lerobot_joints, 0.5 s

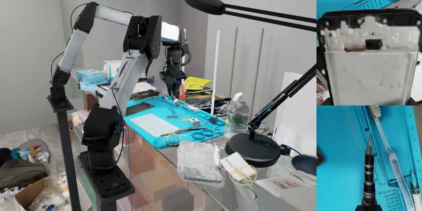R joints 34 140 131 -73 -5 -38, 408 -13 70, 5 14 -99, 95 -30 1, 14. L joints -7 119 104 -79 6 106, 379 245 106, -8 -10 -99, -92 39 4, 74. Camera -141 -825 371, 48 81 -34, 86 -51 0
{"right_j1.pos": 34.2, "right_j2.pos": 140.4, "right_j3.pos": 130.8, "right_j4.pos": -73.4, "right_j5.pos": -5.3, "right_j6.pos": -37.9, "right_grip.pos": 15, "left_j1.pos": -7.1, "left_j2.pos": 119.2, "left_j3.pos": 104.1, "left_j4.pos": -78.9, "left_j5.pos": 6.2, "left_j6.pos": 106.2, "left_grip.pos": 80}

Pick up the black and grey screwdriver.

{"right_j1.pos": 30.8, "right_j2.pos": 135.6, "right_j3.pos": 125.9, "right_j4.pos": -70.3, "right_j5.pos": -12.7, "right_j6.pos": -27.6, "right_grip.pos": 0, "left_j1.pos": -17.9, "left_j2.pos": 113.6, "left_j3.pos": 98.0, "left_j4.pos": -74.9, "left_j5.pos": 6.7, "left_j6.pos": 88.4, "left_grip.pos": 65}
